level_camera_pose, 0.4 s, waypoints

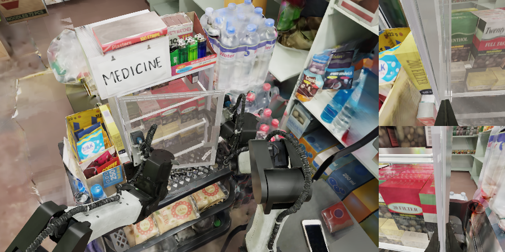R 66 690 632, -56 8 82, 83 1 56, 6. L -152 705 484, -42 29 86, 90 6 42, 0. Camera 855, 1 77 64, 100 -1 0
R516672408444508582583501556006 L462676371458529586590506542000

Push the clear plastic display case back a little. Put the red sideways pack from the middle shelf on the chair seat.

R517673406436509576577501564047 L467674366459528587591502542000
